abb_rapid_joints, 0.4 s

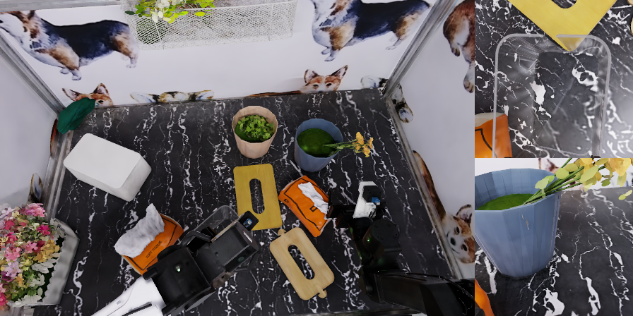R joints 0 86 7 64 3 3, 344 -306 93, 97 -3 -25, -4 -100 -4, 93. L joints -59 86 74 -58 -18 -4, 215 47 171, 43 -11 -89, -71 -65 -27, 49. Camera 79 5 843, 47 -2 -88, -8 -100 -2
T_ROB_R: MoveAbsJ [0.4,85.9,7.3,64.3,2.8,2.9], vmax, fine, tool0;
T_ROB_R: g_MoveTo 92.8;
T_ROB_L: MoveAbsJ [-58.9,85.9,73.9,-57.9,-17.9,-4.3], vmax, fine, tool0;
T_ROB_L: g_MoveTo 49.1;

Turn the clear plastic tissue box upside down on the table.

T_ROB_L: MoveAbsJ [-58.1,91.4,79.4,-61.6,-12.6,-4.7], vmax, fine, tool0;
T_ROB_L: g_MoveTo 50.2;
